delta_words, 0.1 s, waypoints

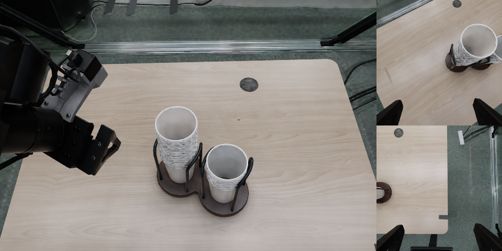R 351 420 268, -1 89 45, 100 1 0, 92. L -167 461 302, 31 81 50, 85 -1 -52, 92. Camera 718, -2 83 56, 100 3 0

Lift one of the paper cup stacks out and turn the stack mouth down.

L right 70 down 10 away 20 tipaway 4 cw 9 tipright 4
